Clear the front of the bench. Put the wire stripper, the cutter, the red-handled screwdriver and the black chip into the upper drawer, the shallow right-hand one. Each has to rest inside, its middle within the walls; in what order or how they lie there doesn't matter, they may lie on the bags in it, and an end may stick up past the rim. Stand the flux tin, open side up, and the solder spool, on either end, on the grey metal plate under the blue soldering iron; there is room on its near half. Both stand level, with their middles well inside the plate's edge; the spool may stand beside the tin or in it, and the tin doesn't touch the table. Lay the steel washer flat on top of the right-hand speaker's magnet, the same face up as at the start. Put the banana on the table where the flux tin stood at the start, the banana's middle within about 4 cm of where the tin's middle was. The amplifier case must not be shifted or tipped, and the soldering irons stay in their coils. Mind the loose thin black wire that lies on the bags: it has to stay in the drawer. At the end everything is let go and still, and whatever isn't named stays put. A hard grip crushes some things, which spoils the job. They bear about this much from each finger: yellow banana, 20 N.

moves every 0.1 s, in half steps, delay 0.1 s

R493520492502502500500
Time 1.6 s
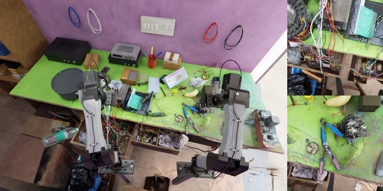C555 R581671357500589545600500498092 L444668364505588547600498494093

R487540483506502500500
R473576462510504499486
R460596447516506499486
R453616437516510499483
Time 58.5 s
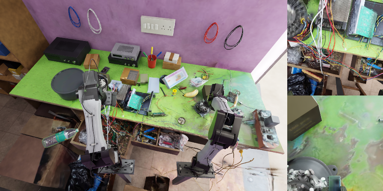C555 R606726380532589534583491445015 L444668364505588547600498494093

R354444444506392506490
R353452440508390503490
R355462436508390503490
R357470434510390503490
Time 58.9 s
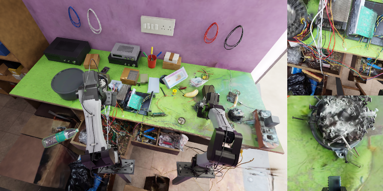C555 R586726363510593536599492492015 L444668364505588547600498494093

R361476434512390501490
R363480430512392501490
R364482427512392501490
R364486425514394501490
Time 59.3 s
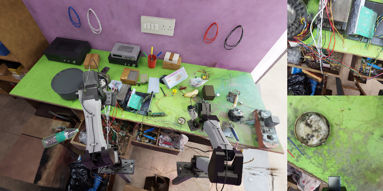C555 R567729347493595529590493544015 L444668364505588547600498494093

R371506429516396499490
R379524432518400497490
R409562454522414496490
R436588480530426496490
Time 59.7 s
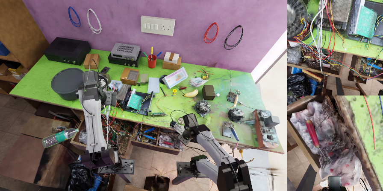C555 R550739333483596523554489584015 L444668364505588547600498494093

R464598499530444494490
R476596506524452492490
R484574523524466494490
R484560535522474496490
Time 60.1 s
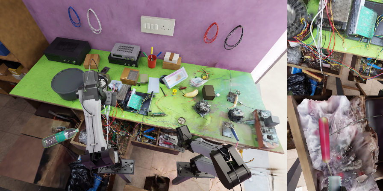C555 R548759333483594531532476592015 L444668364505588547600498494093

R483550547522482498490
R484548555522488500490
R485536547518492501490
R488534535510492499490
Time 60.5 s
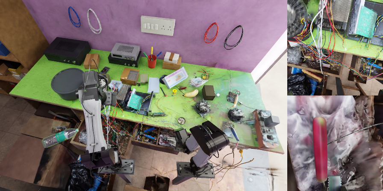C555 R547766338481589541526464590015 L444668364505588547600498494093

R488534531506494500490
R500500500500500500490
R500500500
R502512496494500498490
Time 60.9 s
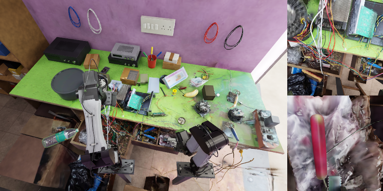C555 R548765338481588544526462588015 L444668364505588547600498494093

R502510496494500498490
R498504498
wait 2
R491504513496498498490
R484504525498496496490
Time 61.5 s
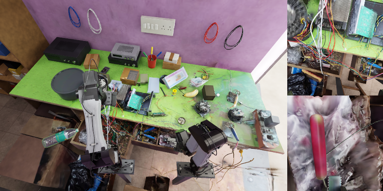C555 R548766338481588544526462588015 L444668364505588547600498494093

R484512527498496496490
R480518533498498494490
R480524535
R479530540
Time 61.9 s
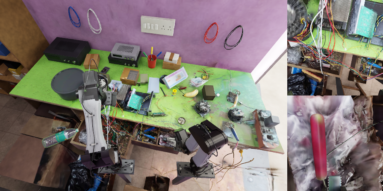C555 R547766339484590540524464590015 L444668364505588547600498494093

R500500500500500500490
R500500500500500500490
R500480494
R496482498
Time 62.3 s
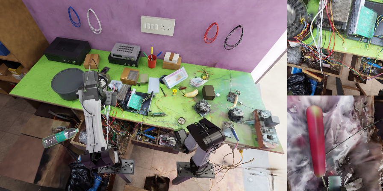C555 R549766339487590541524463589015 L444668364505588547600498494093

R490484503502498506490
R487488509502498506490
R485488509503498508490
R485488511505498508490
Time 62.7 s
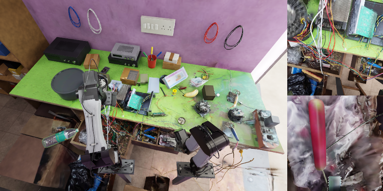C555 R550766338488590541524463590015 L444668364505588547600498494093

R483488511505498508490
R485490511503498508490
R486494507502498506490
R486494507502498506490
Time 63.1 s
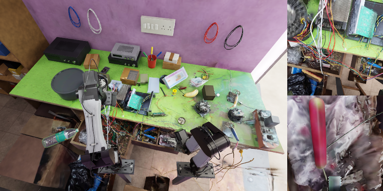C555 R550766337488590541524462589015 L444668364505588547600498494093

R488494507502498506490
R487478509503496508490
R485460511505496508490
R476466528509496509490
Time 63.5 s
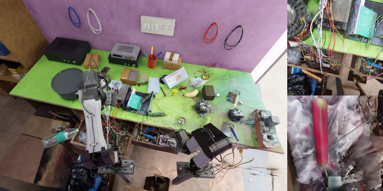C555 R550765334487592537524467591015 L444668364505588547600498494093

R466476553515498509490
R468494552510498505490
R469500548508498505490
R477498538508500503490
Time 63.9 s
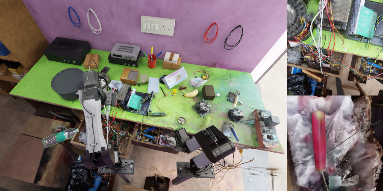C555 R546764339484590540524465590015 L444668364505588547600498494093

R482494529508500503490
R486490527508500503490
R488490527508500501490
R488490527508500501490
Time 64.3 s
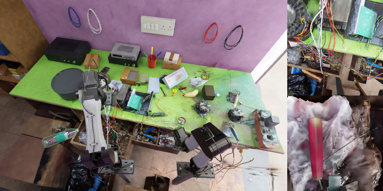C555 R546764339483590540524465590015 L444668364505588547600498494093

R488490527508500501490
R492492523506500502490
R497496512
R498498506
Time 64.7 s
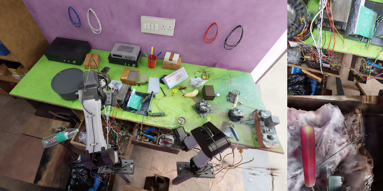C555 R544763342482589542524463590015 L444668364505588547600498494093

R500498504
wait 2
R504510502
R506520502502502496490
R510532495498502494490
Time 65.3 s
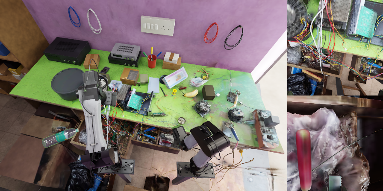C555 R543764344481588544525461589015 L444668364505588547600498494093

R515536489495502492490
R513534487496502494490
R513530487496502494490
R513520487496502494490
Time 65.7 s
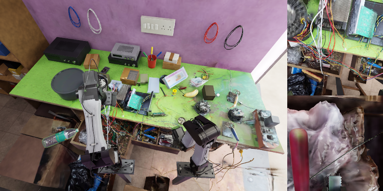C555 R544769344483588544524461589015 L444668364505588547600498494093

R511512487
R507504491
R505504492
R505504490
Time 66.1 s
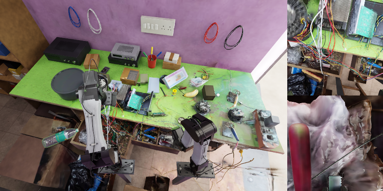C555 R545770344485589543524461589015 L444668364505588547600498494093

R505504490
R505502492
R505502492
R505502492
R503502492
R502502496
hold
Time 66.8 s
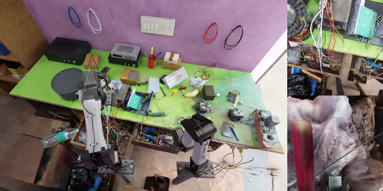C555 R545770343485589543524461589015 L444668364505588547600498494093

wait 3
R502500498500500500514
R502500498500500500511
R500502496498500500508
R499504492
R497504492
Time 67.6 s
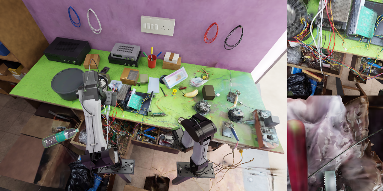C555 R546769344486588545525459588025 L444668364505588547600498494093

R498502494
R498502494
R498502494
R498502494
R498502496
R498500496
R498500496
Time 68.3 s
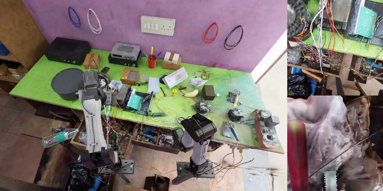C555 R546770344486589544525460588025 L444668364505588547600498494093

hold
hold
R495476492498500502500
R495454484496504502500
